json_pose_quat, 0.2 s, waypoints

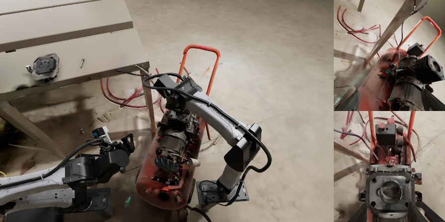R 324 -133 697, 50 -17 -85, -35 -93 -3, 52. L 185 113 674, 87 -22 -45, 7 -83 55, 78. Camera -150 -43 1363, 56 -4 -83, -6 -100 0
{"right": {"position": [0.324, -0.133, 0.697], "rotation": [0.037, 0.945, -0.177, 0.271], "gripper": 0.052}, "left": {"position": [0.185, 0.113, 0.674], "rotation": [0.230, 0.832, 0.174, 0.473], "gripper": 0.078}}

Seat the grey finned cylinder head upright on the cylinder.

{"right": {"rotation": [0.037, 0.946, -0.176, 0.271], "gripper": 0.051}, "left": {"position": [0.214, 0.141, 0.717], "rotation": [0.183, 0.859, 0.132, 0.460], "gripper": 0.083}}
